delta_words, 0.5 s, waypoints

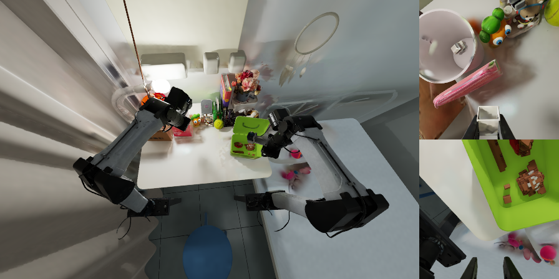R 283 563 187, -1 100 -6, 50 6 87, 28. L -131 535 334, 6 92 38, 89 12 -43, 19. Camera 730, 2 91 42, 100 -2 0

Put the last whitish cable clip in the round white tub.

R left 1 up 1 away 2 tipaway 0 open 1 L left 24 up 9 away 77 tipaway 7 ccw 19 tipright 2 close 19
